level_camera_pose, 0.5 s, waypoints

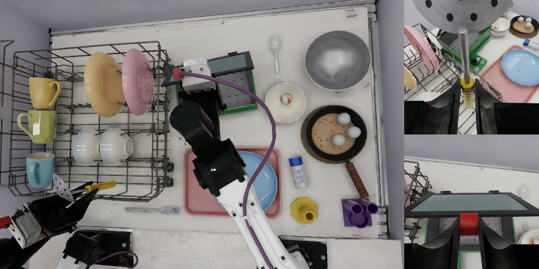R -113 610 177, -13 38 92, 99 0 14, 22. L -363 544 -75, 70 13 71, 71 1 -70, 16. Camera 876, -19 98 8, 98 19 0
R472653294487538592599500514022 L409636231570513571571501430016

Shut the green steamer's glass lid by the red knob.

R473671281487548587599502514000 L409636231570513571571501430000
